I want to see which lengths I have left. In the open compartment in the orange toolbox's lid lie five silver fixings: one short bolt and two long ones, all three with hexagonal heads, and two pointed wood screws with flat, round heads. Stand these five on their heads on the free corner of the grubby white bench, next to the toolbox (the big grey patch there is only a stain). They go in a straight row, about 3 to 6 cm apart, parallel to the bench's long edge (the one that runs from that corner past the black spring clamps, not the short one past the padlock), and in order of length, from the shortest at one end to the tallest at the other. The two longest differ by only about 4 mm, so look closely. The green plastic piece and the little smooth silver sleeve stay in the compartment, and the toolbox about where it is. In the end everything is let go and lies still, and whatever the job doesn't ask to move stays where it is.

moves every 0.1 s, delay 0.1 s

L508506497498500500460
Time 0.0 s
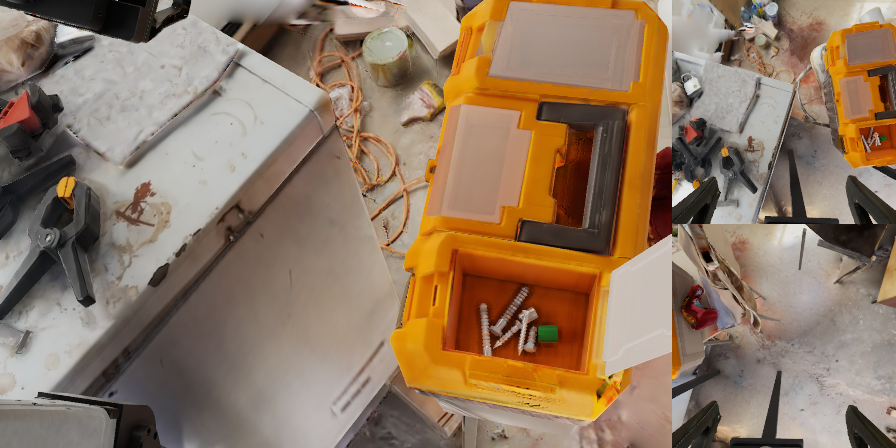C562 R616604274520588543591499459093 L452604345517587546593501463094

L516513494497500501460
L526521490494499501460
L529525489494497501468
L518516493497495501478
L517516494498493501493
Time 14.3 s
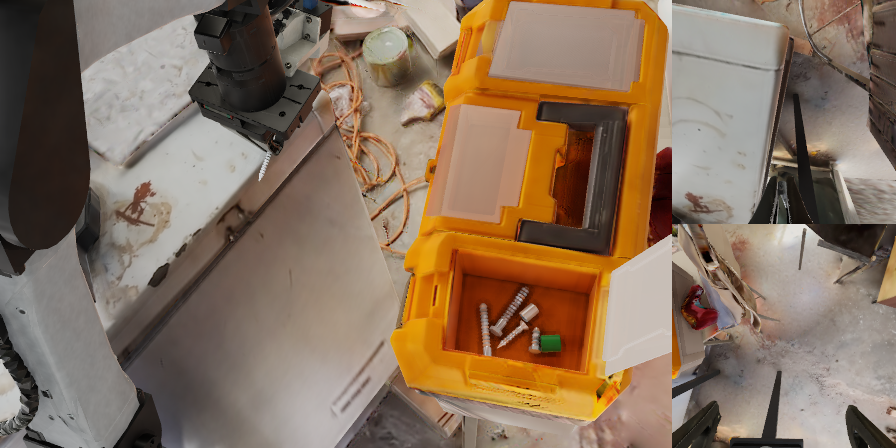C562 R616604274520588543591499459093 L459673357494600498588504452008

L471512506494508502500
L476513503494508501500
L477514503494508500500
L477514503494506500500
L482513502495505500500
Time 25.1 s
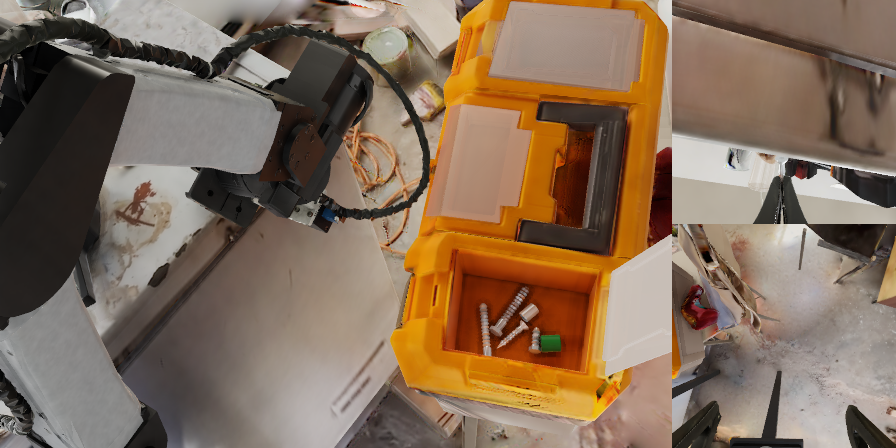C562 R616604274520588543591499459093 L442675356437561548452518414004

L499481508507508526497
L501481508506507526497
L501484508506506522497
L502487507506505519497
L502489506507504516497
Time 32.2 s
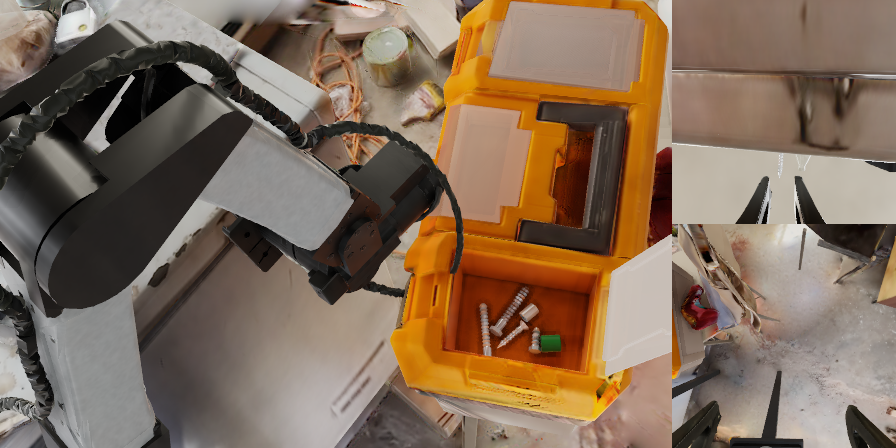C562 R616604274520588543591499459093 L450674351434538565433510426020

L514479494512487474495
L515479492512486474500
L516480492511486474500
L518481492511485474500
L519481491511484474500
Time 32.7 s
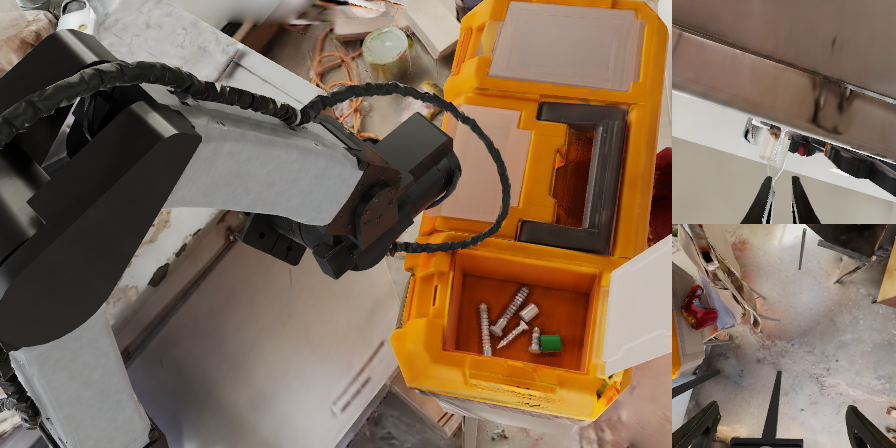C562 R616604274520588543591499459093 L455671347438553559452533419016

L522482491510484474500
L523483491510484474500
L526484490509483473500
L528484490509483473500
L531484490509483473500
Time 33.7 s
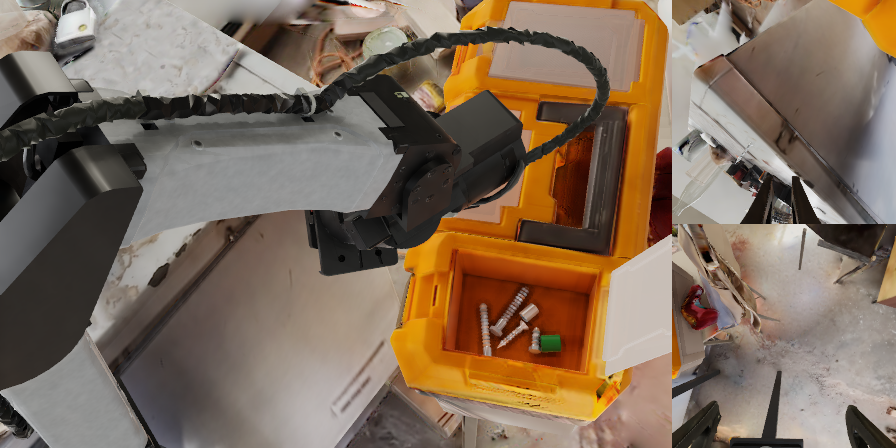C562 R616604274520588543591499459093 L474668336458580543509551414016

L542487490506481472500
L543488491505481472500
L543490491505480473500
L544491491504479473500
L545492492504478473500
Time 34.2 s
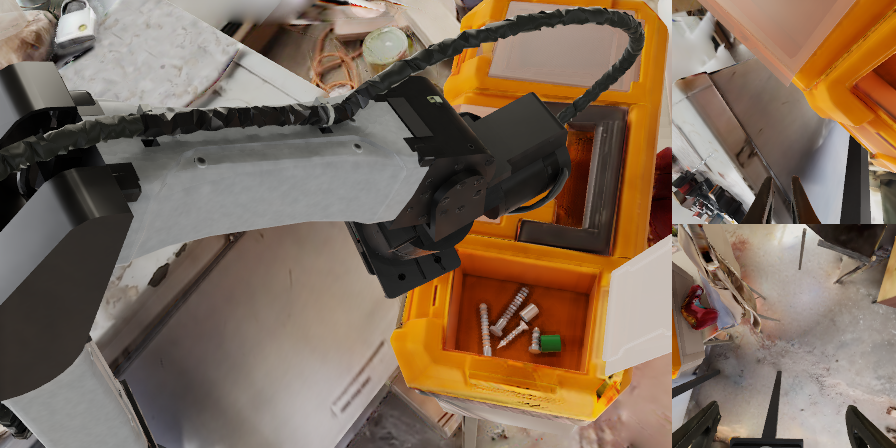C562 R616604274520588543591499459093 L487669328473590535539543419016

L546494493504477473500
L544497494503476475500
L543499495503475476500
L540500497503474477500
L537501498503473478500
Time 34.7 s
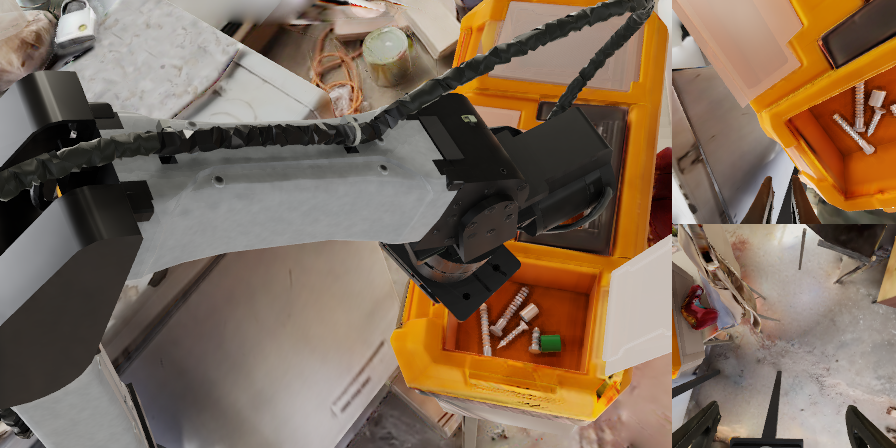C562 R616604274520588543591499459093 L499671321488595528567529432016

L533501501503472480500
L530503502503471482500
L525505503504470484500
L522505504504470485500
L518507506505470487500
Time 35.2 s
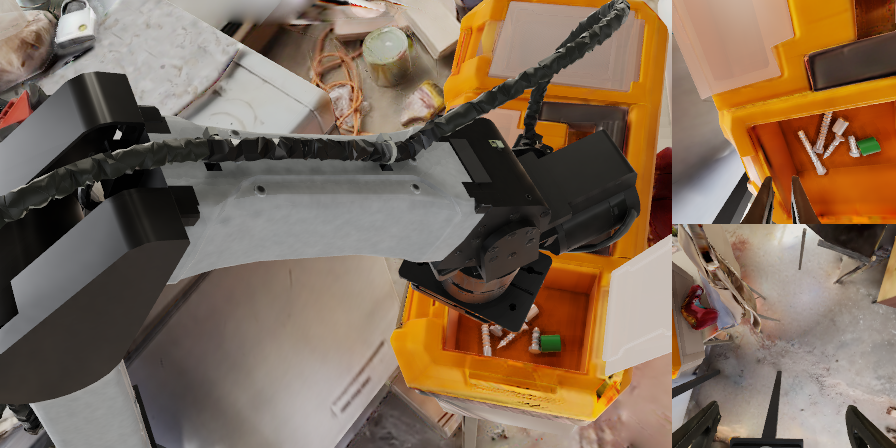C562 R616604274520588543591499459093 L506676318494597523589516457016

L512510506505469488500
L509512506505475491500
L507512506504481493500
L508509507504486494500
L508507507505490494500
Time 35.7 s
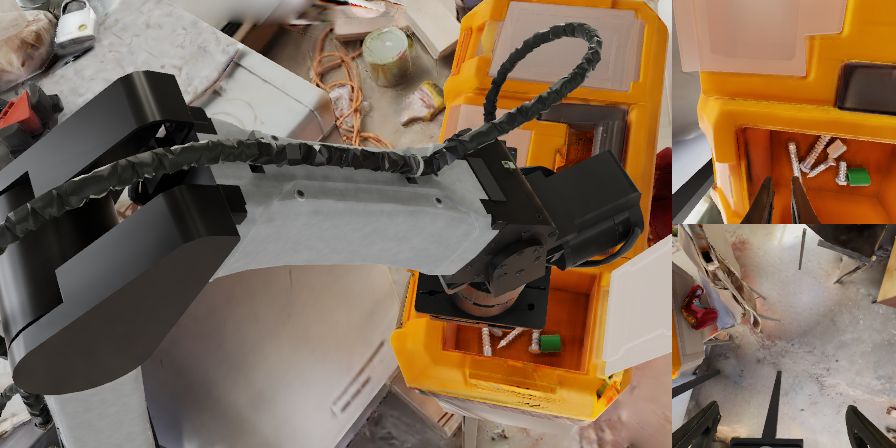C562 R616604274520588543591499459093 L507681317494597522598509484016

L507505507505492495500
L507505507505493496500
L507505507505493496500
L506505507504494496500
L506502507504495497500
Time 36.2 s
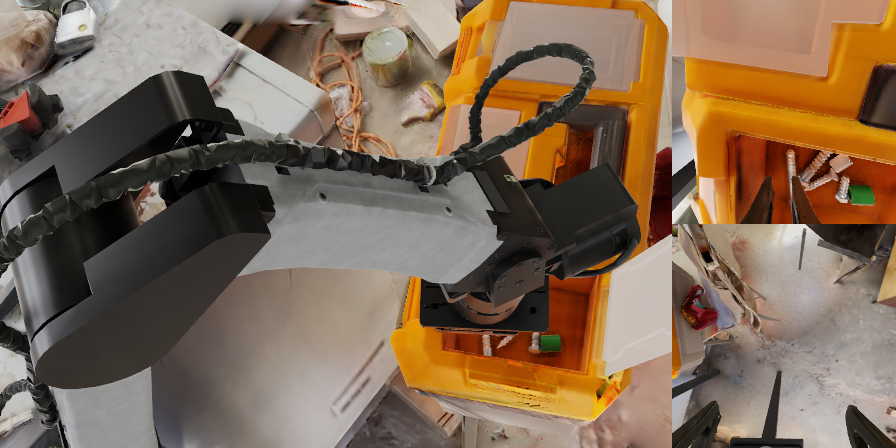C562 R616604274520588543591499459093 L507685316494598521599507493016

L507498507504497497500
L507496508505498497500
L507495508505498497500
L507495508505498497500
L507495508505498497500
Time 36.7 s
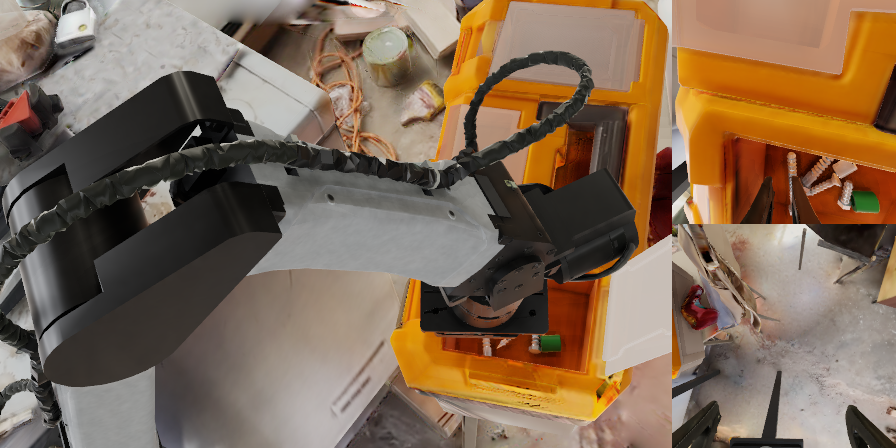C562 R616604274520588543591499459093 L507687316494598521600507495016

L506495507504499497500
L504496507504499498500
L503496505503500499500
L502496504
L501497502
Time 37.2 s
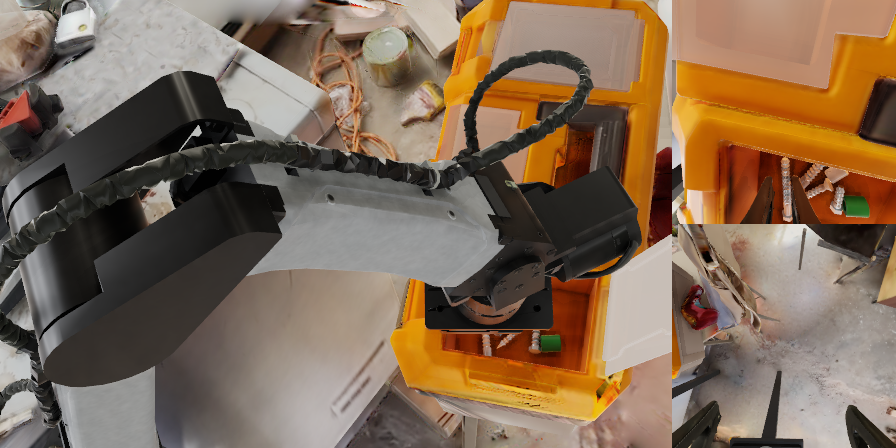C562 R616604274520588543591499459093 L508686318496597524600505497016

L502497501
L502497501
L502497501
L502497501
L502497501
L501497500
L501498500
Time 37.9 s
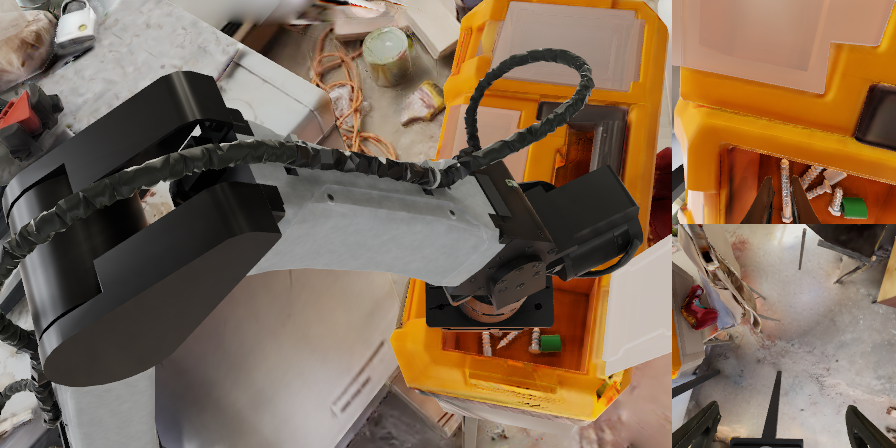C562 R616604274520588543591499459093 L508686318496597524600505497016

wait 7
L500502500
L501503500
L501506500
L501508500
L501509500
L500511500
L500511500
L499511499
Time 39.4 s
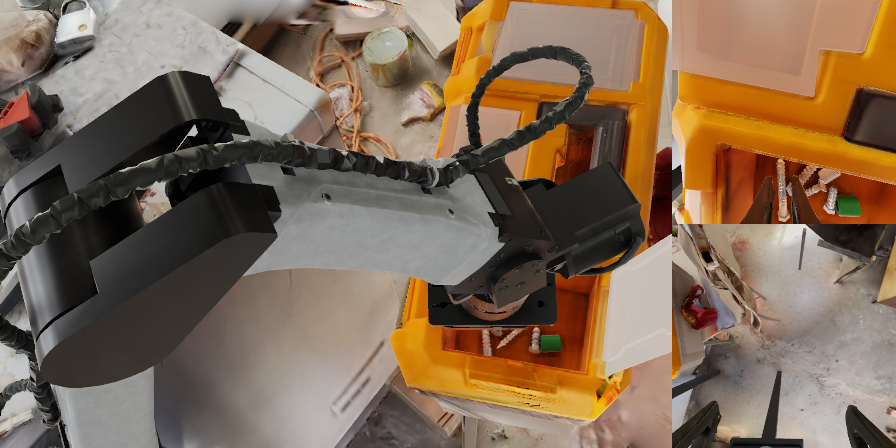C562 R616604274520588543591499459093 L509685318498597525600503497016

L497511499
L497511498
L497511498
L497511498
L496511498
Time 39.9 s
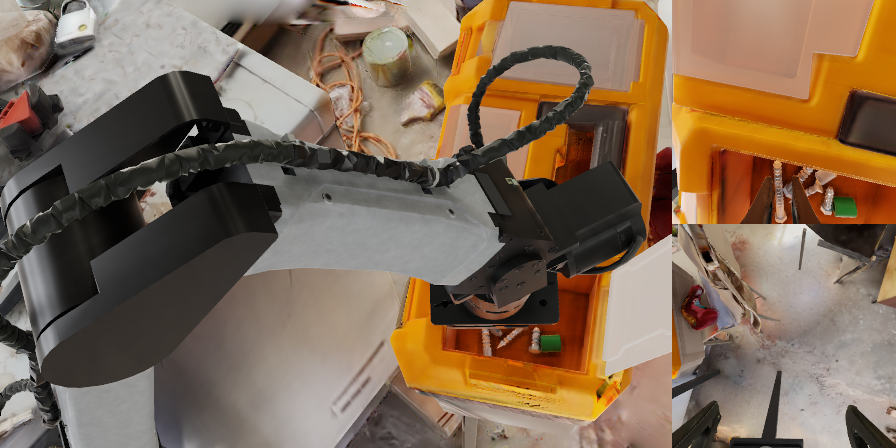C562 R616604274520588543591499459093 L510686319498597525600502497016

L496509498
L496505498
L498502499
hold
hold
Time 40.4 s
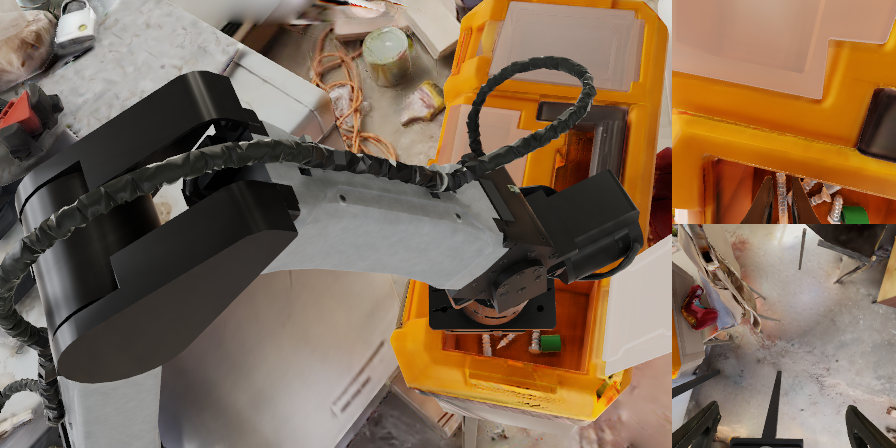C562 R616604274520588543591499459093 L509688318497597525600504497016

hold
L499503499
L498506499
L499508500
L500508500
L501506500
L501504500
L501503501
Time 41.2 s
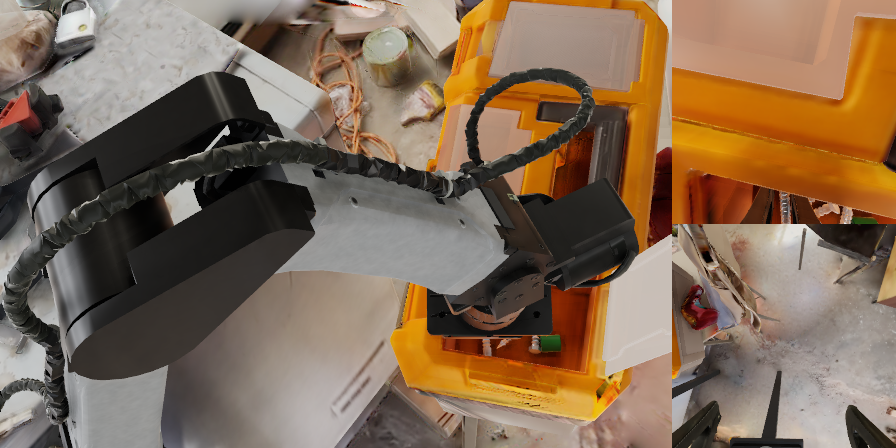C562 R616604274520588543591499459093 L508691318496597524600505497016

L501502501
L502502500500500499493
L502502500500500499493
L501502500500500500489
L500502499500500500493
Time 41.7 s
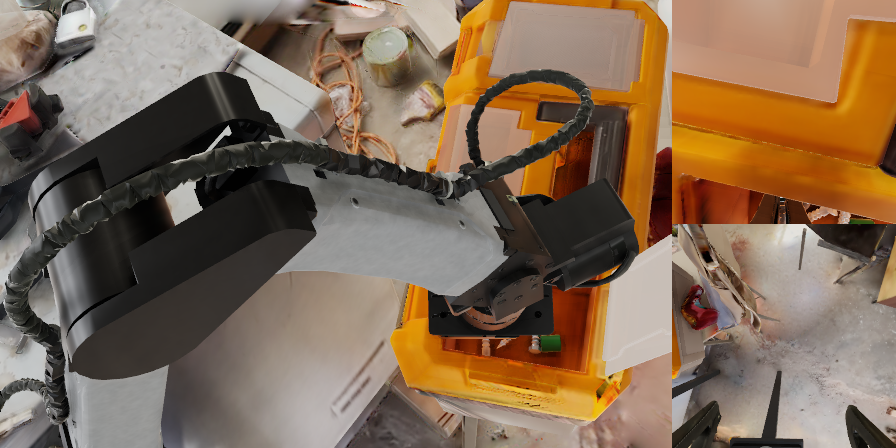C562 R616604274520588543591499459093 L509691318497597525600504497007

L500502499500500500495
L499502500500500500495
L499502500500500500495
L499498500
L499494499
L499480499
L499466500
L500453500
L501443500
L502453500
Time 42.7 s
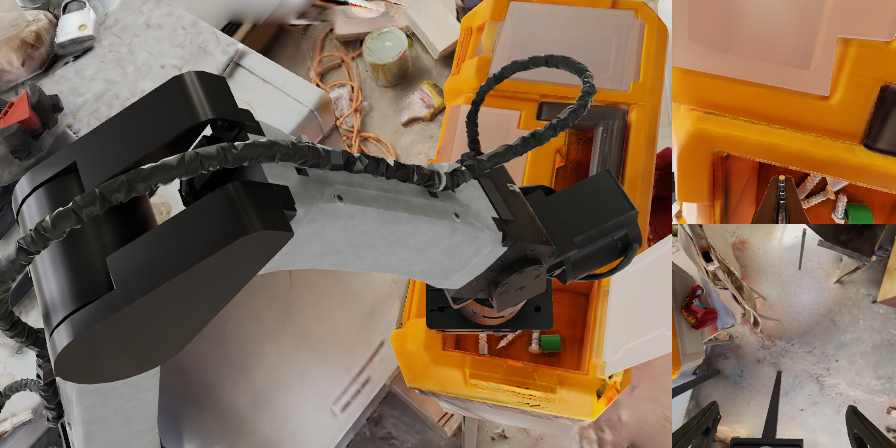C562 R616604274520588543591499459093 L509686318496597525600505497006

L500468499
L497481498
L499485499
L502485500
L504485501
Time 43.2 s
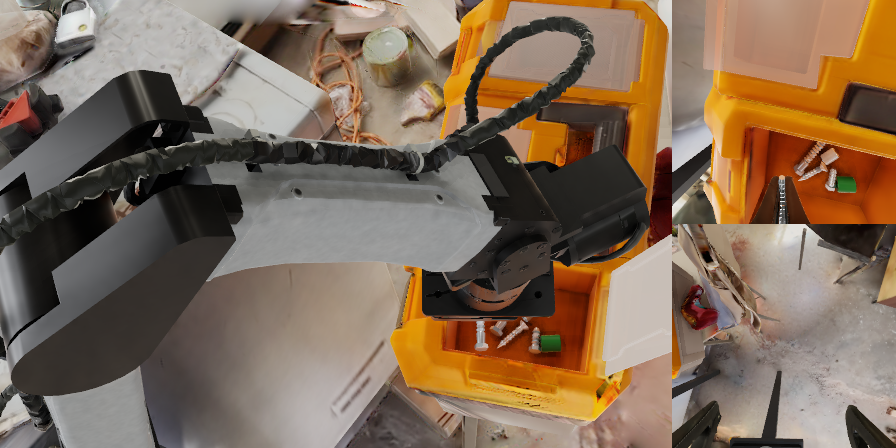C562 R616604274520588543591499459093 L508679318494597524600507496006

L505487502501500497495
L503493502
hold
L500502499
L500502499
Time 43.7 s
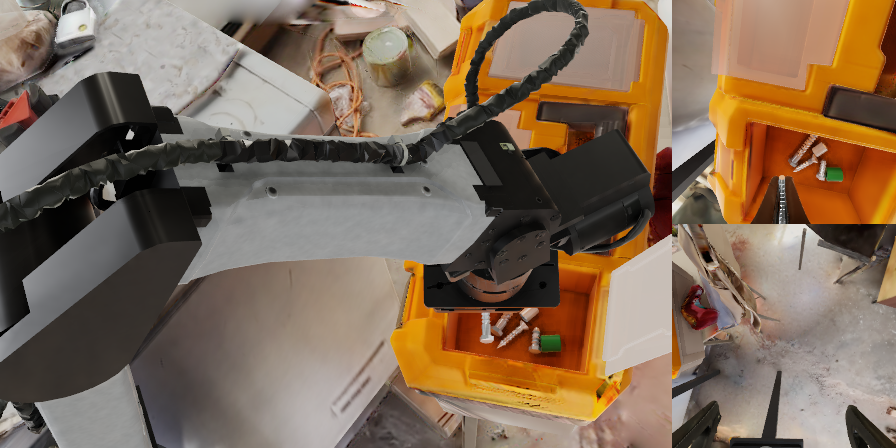C562 R616604274520588543591499459093 L509675318497597525600504496006

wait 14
L493496504499500501505
L487491507
L475486511497499500500
L464481515497498500500
L457478516497498500500
L456479514497500500500
L460484510496501500500
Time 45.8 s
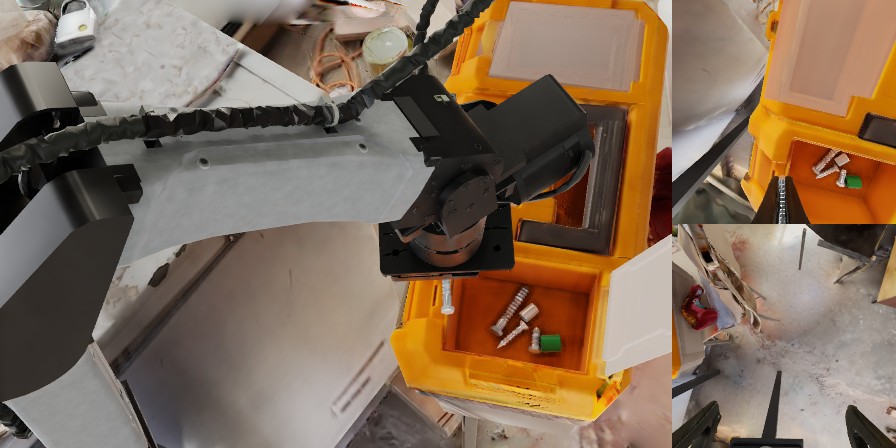C562 R616604274520588543591499459093 L499671325497597522600503501007

L459487509496501501500
L458488510497501501500
L456487511
L469490506
L470490506499502500500
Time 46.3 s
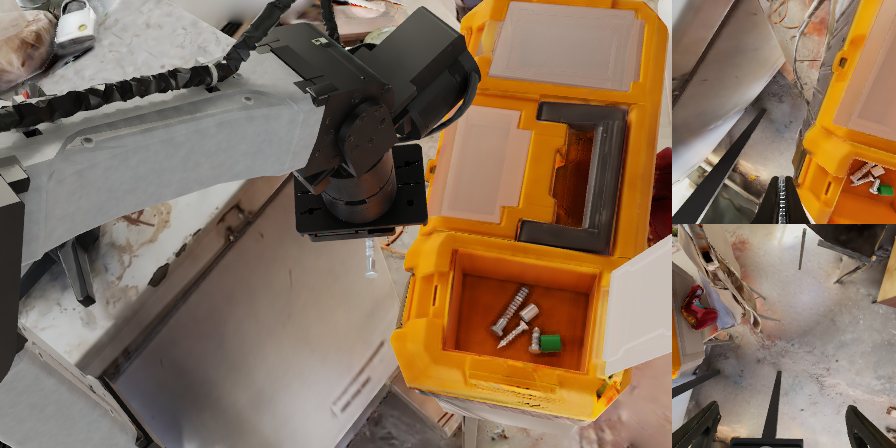C562 R616604274520588543591499459093 L483667331496598519600504504007

L467491507
L458490511499500500500
L468491507
L471491507
L468493507501503500500
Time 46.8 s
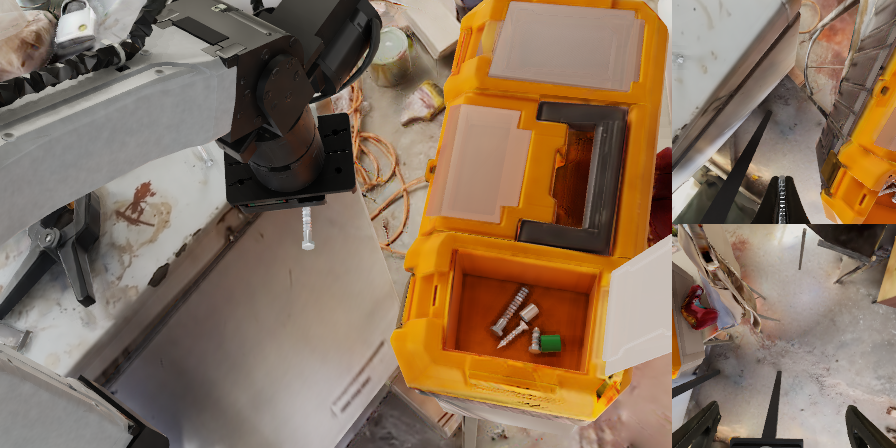C562 R616604274520588543591499459093 L471664337495598519600504507007

L460492511501501500500
L469492508
L473493509
L470495510502503500500
L462494514502501500500
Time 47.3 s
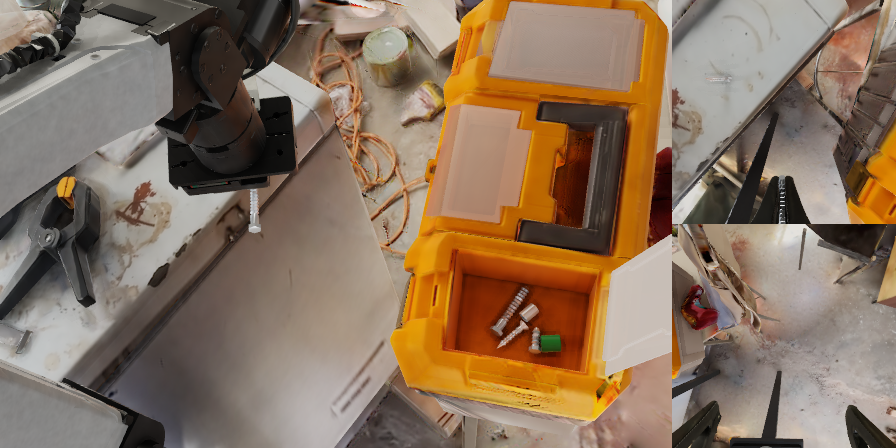C562 R616604274520588543591499459093 L458663341494598519600504508007

L472494511
L474496513503503499500
L472498517504503499500
L464500522504501499500
L474500518504502499500
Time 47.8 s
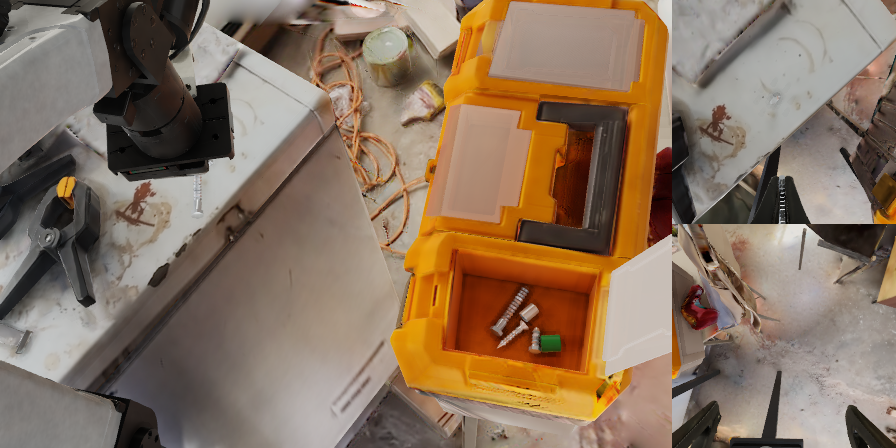C562 R616604274520588543591499459093 L445663346493598518599505511007

L478506520503503499500
L477509524504504498500
L471513527505502497500
L478508524505502498500
L487509521506503498500
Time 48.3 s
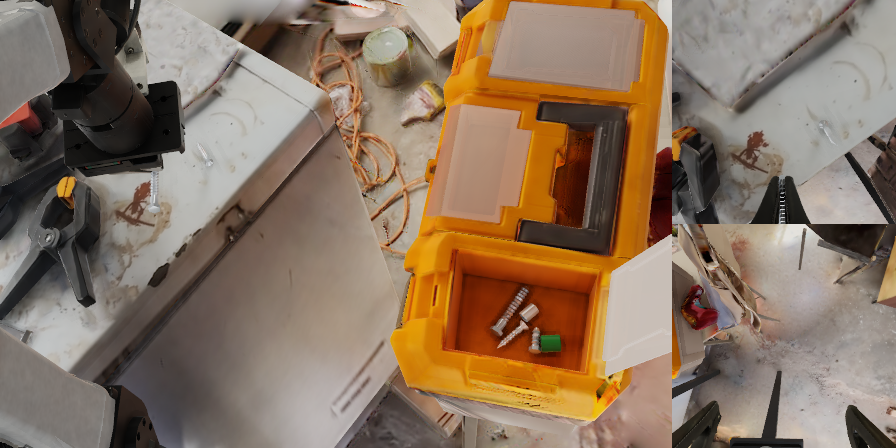C562 R616604274520588543591499459093 L433669351493598516599504513007

L492510519506504498500
L491513517506502498500
L491515512505501498500
L493514509504501498500
L495512508503502498500
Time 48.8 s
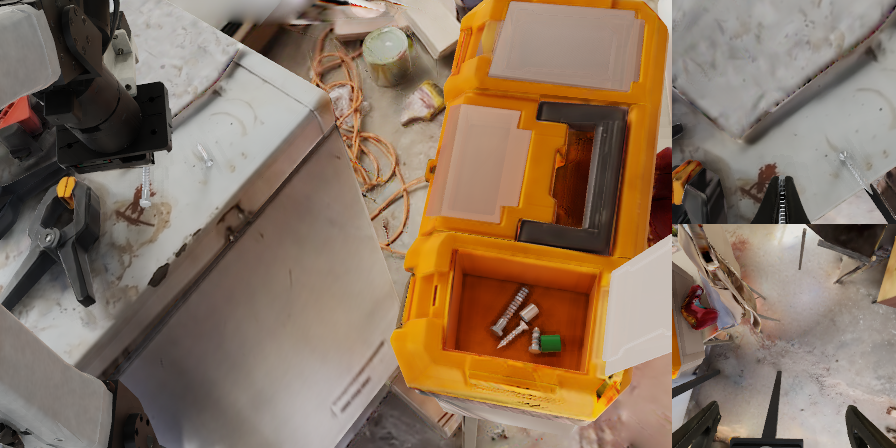C562 R616604274520588543591499459093 L429674355495598520599502511007

L495510508503501499500
L496509506503501499500
L497506504
L498506503
L499507503
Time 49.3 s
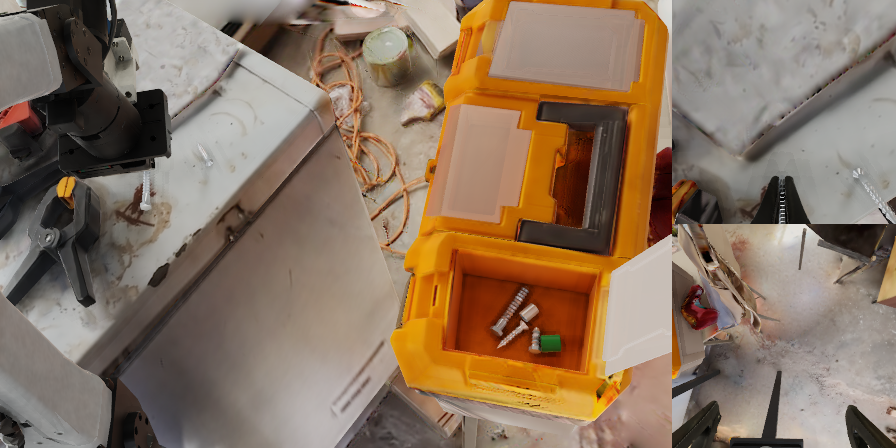C562 R616604274520588543591499459093 L428677357496598521599502510007

L499507502
L499506502
L499504502
L499502502
L499502501
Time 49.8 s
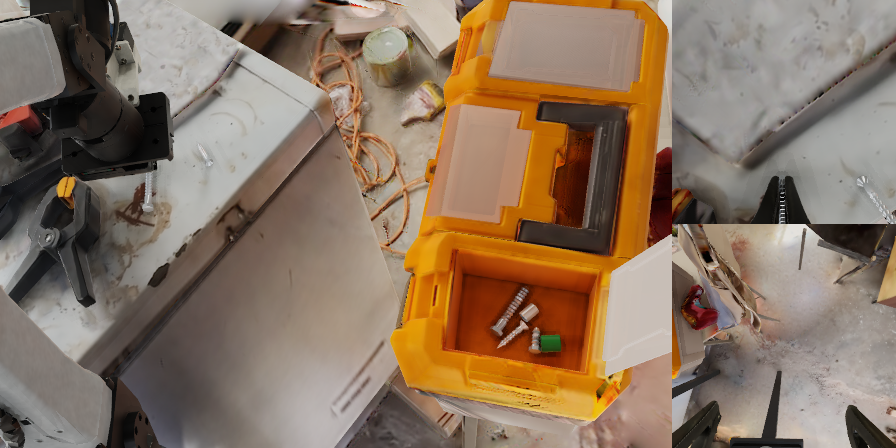C562 R616604274520588543591499459093 L428679357496598522599502510007

L499502501
L499502501
hold
hold
hold
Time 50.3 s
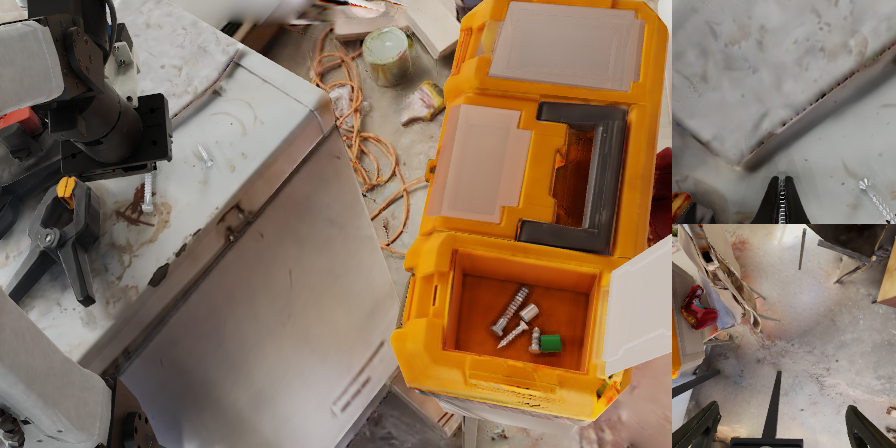C562 R616604274520588543591499459093 L427679357497597522599501510007

hold
hold
hold
L500500500500500500515
L500499500500500500515
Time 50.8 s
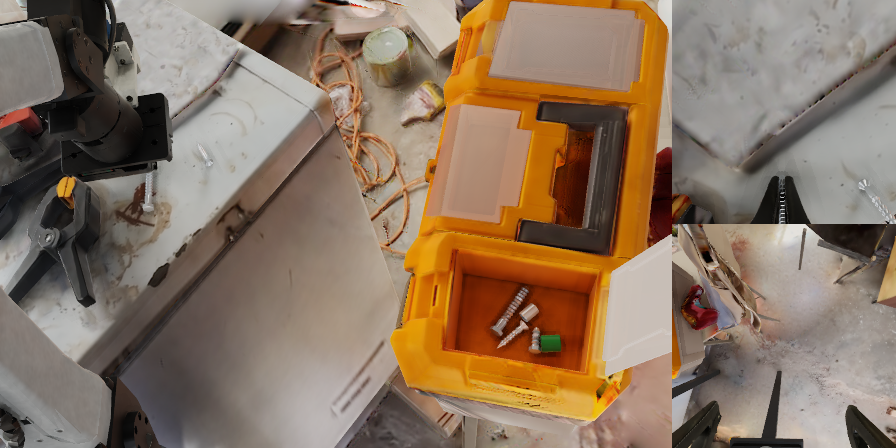C562 R616604274520588543591499459093 L427679358497597523600501510009

L500497499500500500510
L500495499
L500494497492500499500
L501493494484500498500
L501493493478500497500
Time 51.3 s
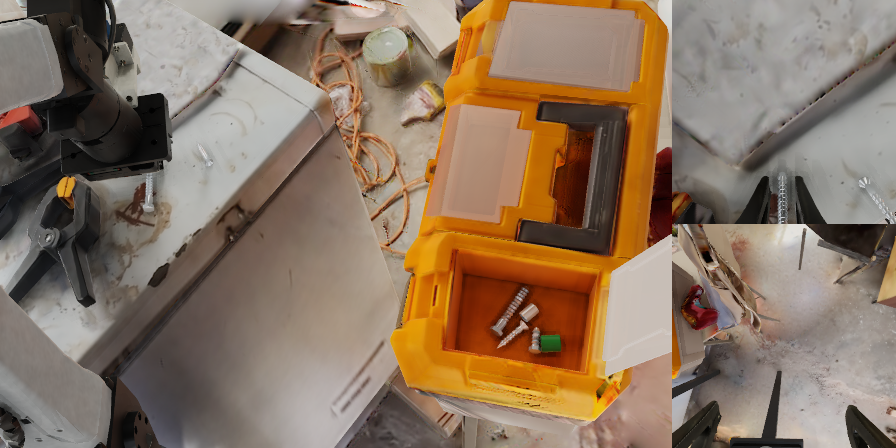C562 R616604274520588543591499459093 L427679357497598519600501510020

L501495488475500496500
L502496480472500496500
L503496476470500496500
L504495476470500496500
L504493475470500496500
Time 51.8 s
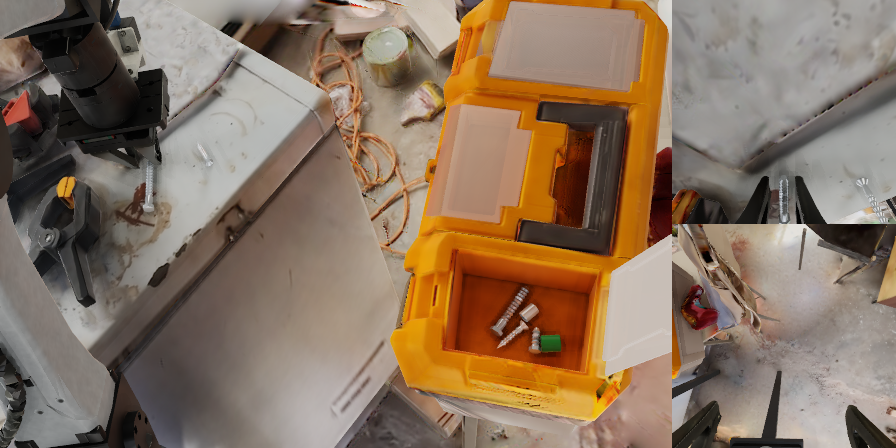C562 R616604274520588543591499459093 L427679358500600492600500510020

L503494477477500497500
L503494479484500498500
L503495482490500499500
L502496488493500499500
L501498491495500499500
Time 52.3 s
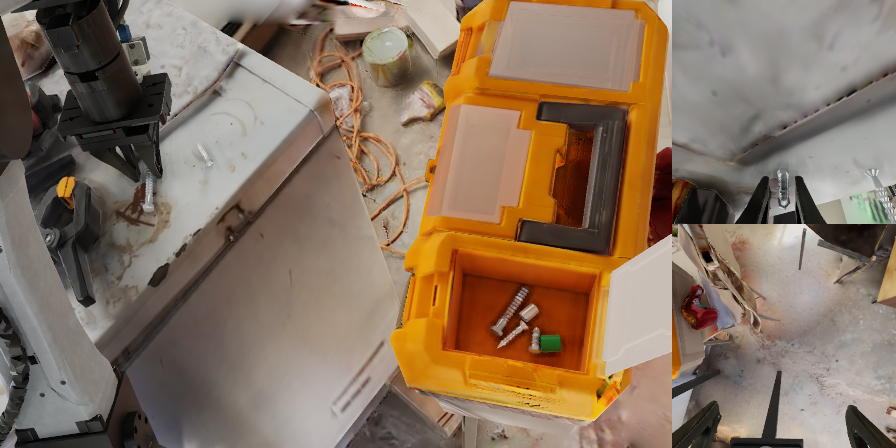C562 R616604274520588543591499459093 L427679354502596474600500510020

L501499492495500499500
L501499493496500500500
L501498493496500500500
L502498493496500500500
L501498493496500500500
L501498493496500500500
L501498493496500500500
L501498495497500500500
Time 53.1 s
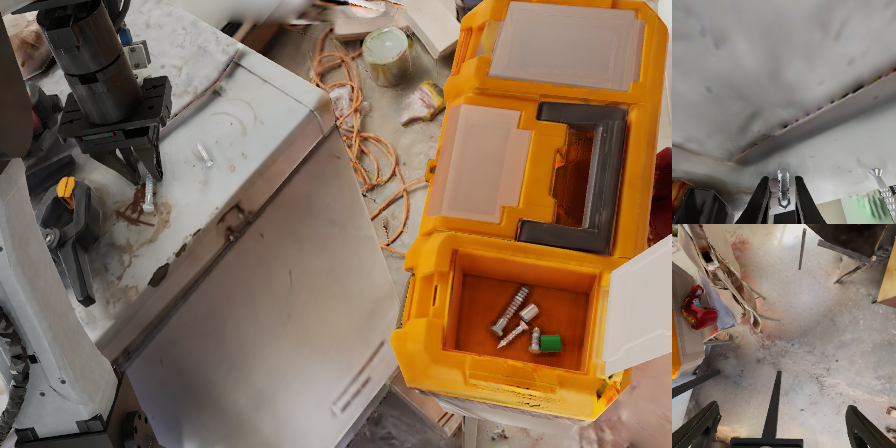C562 R616604274520588543591499459093 L428680353503596472600500510020

L501498497
L500498499
hold
L500499502
L500499502
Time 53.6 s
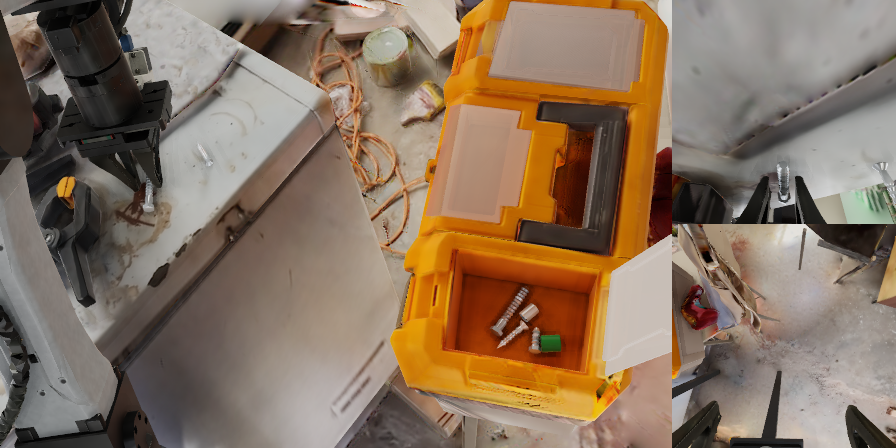C562 R616604274520588543591499459093 L428679352503595469600500510020

L500499502
L501499502
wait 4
L500502500
L500505500
L500504500
L500504500
L500504500500500500495
L500504501500500500495
L500504500
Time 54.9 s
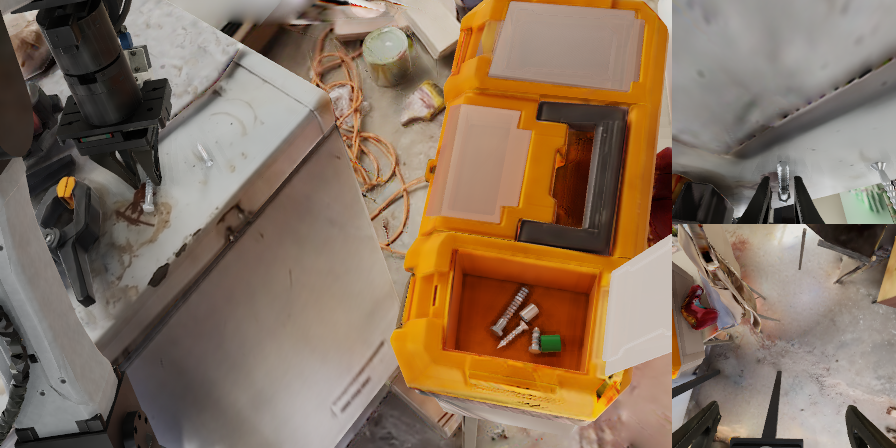C562 R616604274520588543591499459093 L428679352503595470600500510018

L500504500
L500503500
L500502500
L500502500500500500495
L500502500500500500495
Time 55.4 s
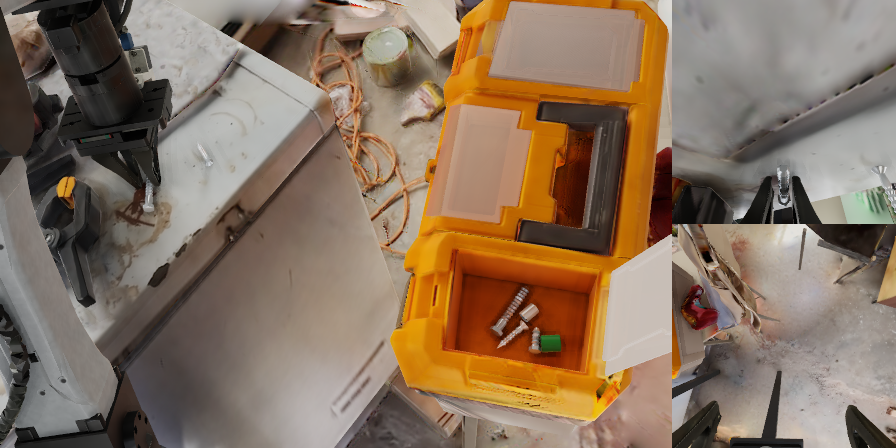C562 R616604274520588543591499459093 L428680352503595470600500510015

hold
hold
hold
hold
L499502499500500500488
L499502499500500500488
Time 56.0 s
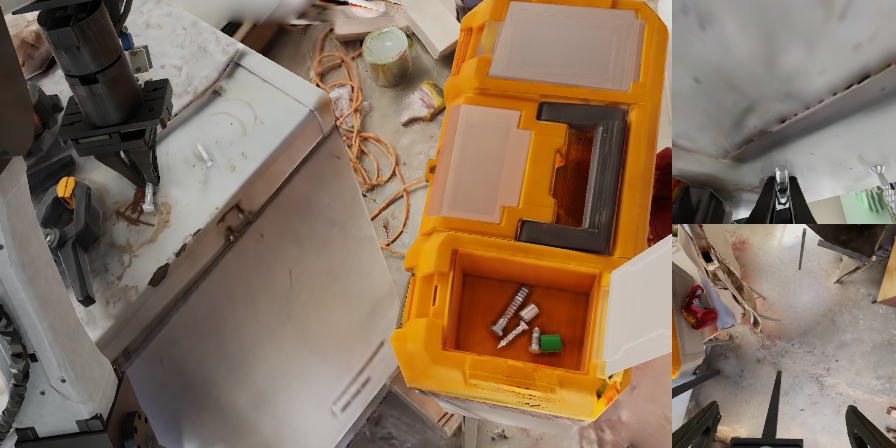C562 R616604274520588543591499459093 L428680352503595470600500510009

L499502499500500500494
L500502500500500500495
L500502500500500500495
L500495500500500501495
L500488501501500502495
L500485506503498507495
L499482510506495511495
L499479516510493515495
L499476523515491518495
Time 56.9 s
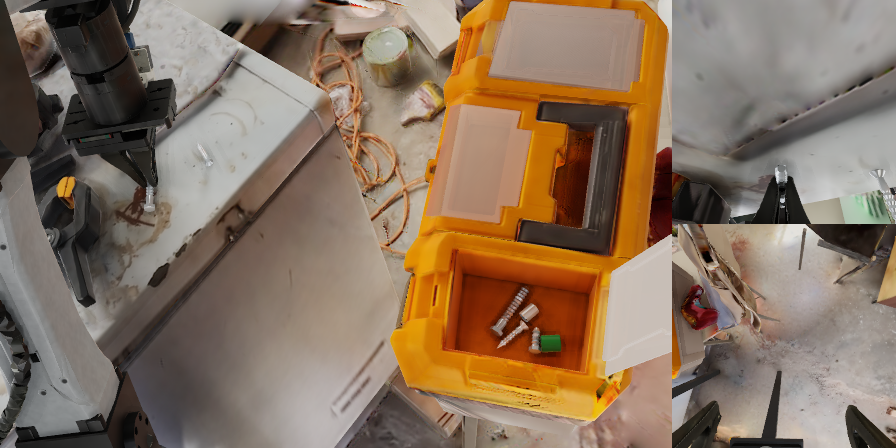C562 R616604274520588543591499459093 L428679353499595470599505512007

L500474527519490520495
L500473528521489521495
L501474526522489521495
L501476525523489521495
L501476525524489521495
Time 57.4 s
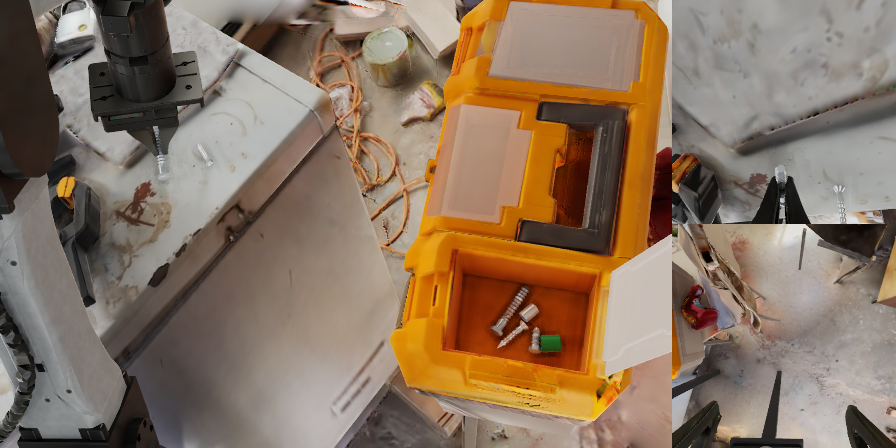C562 R616604274520588543591499459093 L431676361479597487595523522007

L502475526525489521495
L503475525526489520495
L504475524528489520495
L505475522529489520495
L507474523530490519495
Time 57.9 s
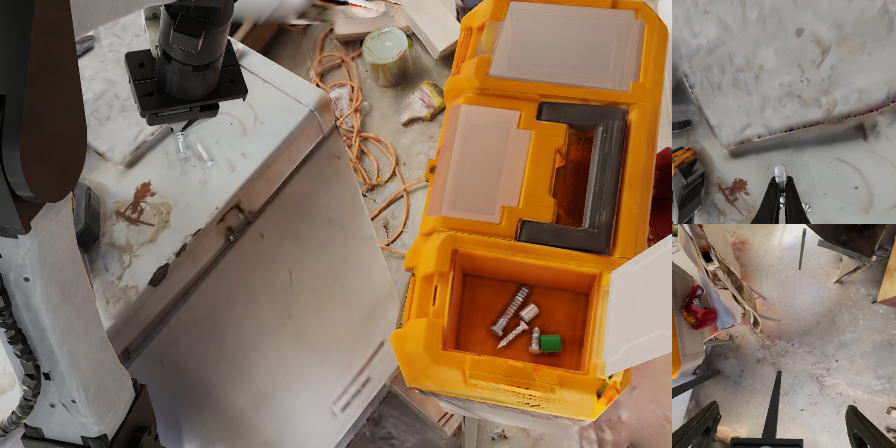C562 R616604274520588543591499459093 L436675366458590507585537537007

L508473522531490518495
L508473521532491518495
L508474518532491517495
L509476517532491516495
L510478515533491515495
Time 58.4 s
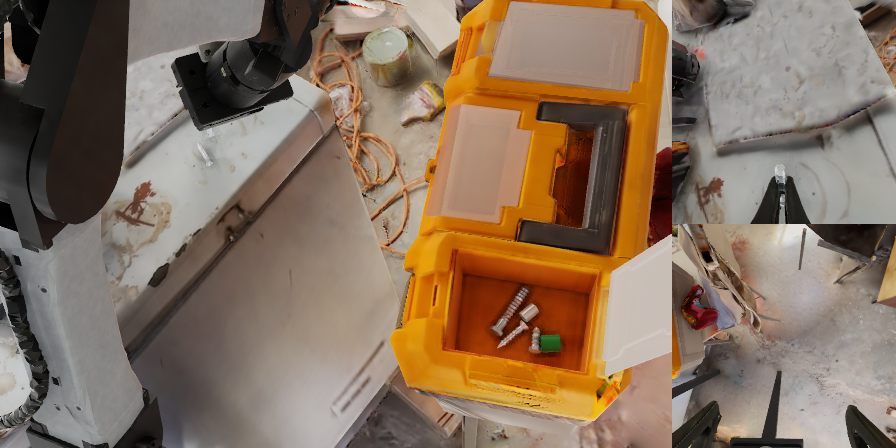C562 R616604274520588543591499459093 L443673371441575529575538554007

L511481513533492514495
L512485510532493513495
L512484509533493512495
L513483509534494510495
L514483508535494509495
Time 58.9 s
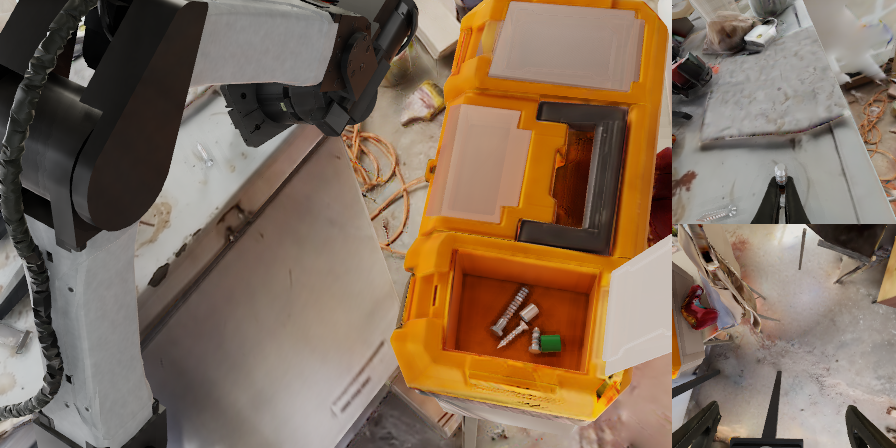C562 R616604274520588543591499459093 L450672373431556546568528568007

L513486506532495507495
L511489505529496505495
L507490504525497504495
L504490504518498502495
L502492504512499502495
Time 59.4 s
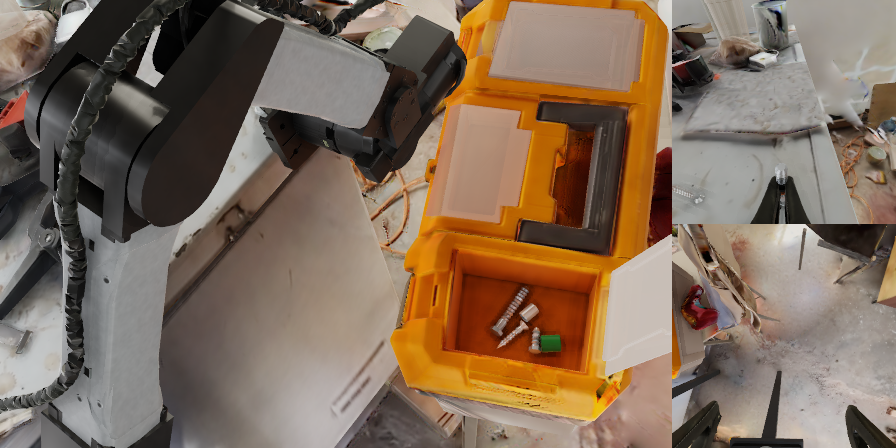C562 R616604274520588543591499459093 L456673373426533559564507577007

L501495503508499501495
L500497502505499502495
L500499501504499502495
L500500501
L500501501
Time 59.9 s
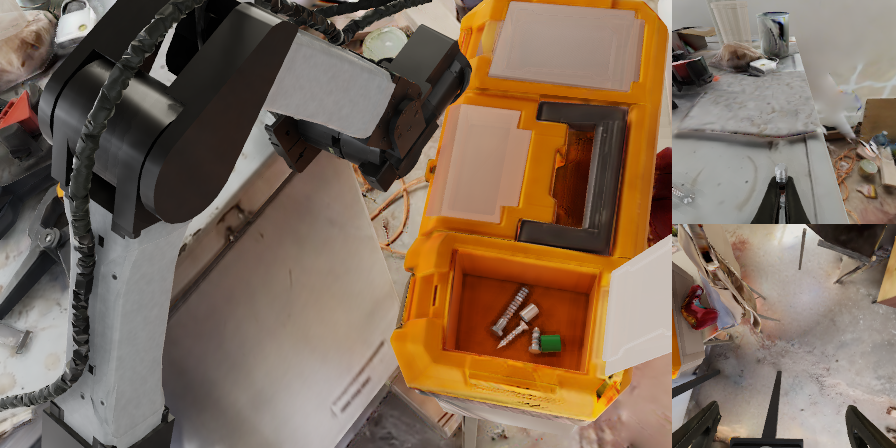C562 R616604274520588543591499459093 L456673374425528560563501578007

L500503501
L501504501
L501504500
L501504500
L501504500
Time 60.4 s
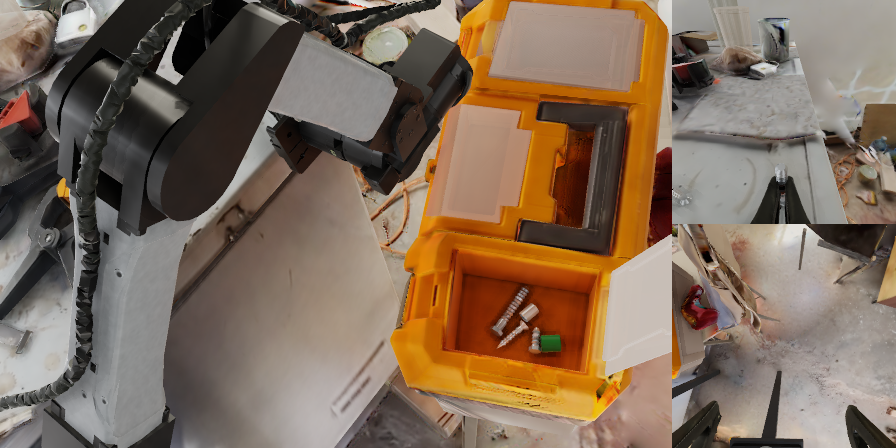C562 R616604274520588543591499459093 L456673374425525561563500578007

L501504500
L501504500
L501504500
L501504500
L501504500
L501503500
L501503500
L500502500
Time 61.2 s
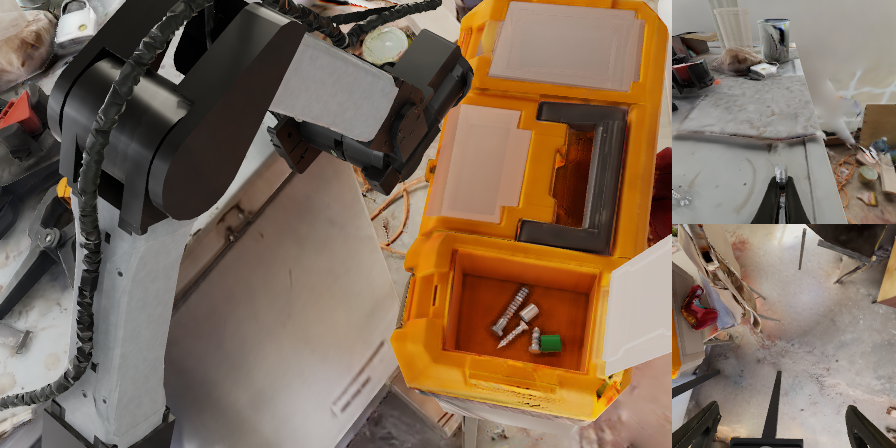C562 R616604274520588543591499459093 L456673374425525561563500578007

L500501500500500500495
L500501500500500499515
L501501500500500499515
L500500500501500500512
L500491501504500502500
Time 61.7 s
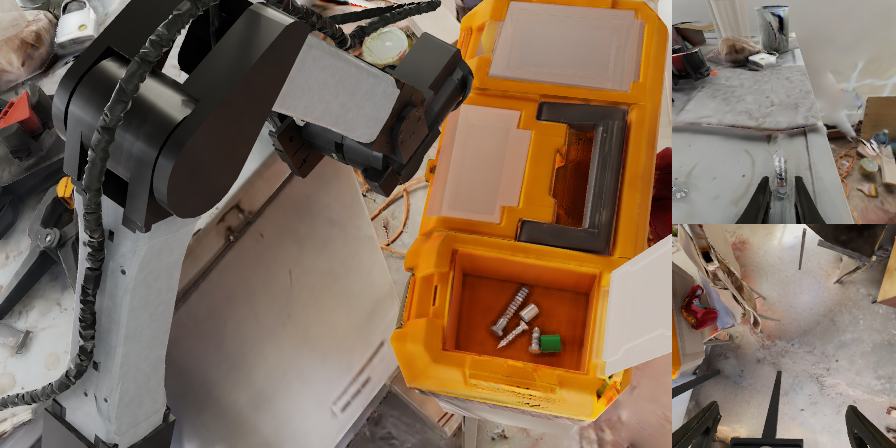C562 R616604274520588543591499459093 L456676374426530560563502578020

L506483497505502503500
L512481493505505503500
L521479485503509503500
L527476481502512502500
L532473481499514501500
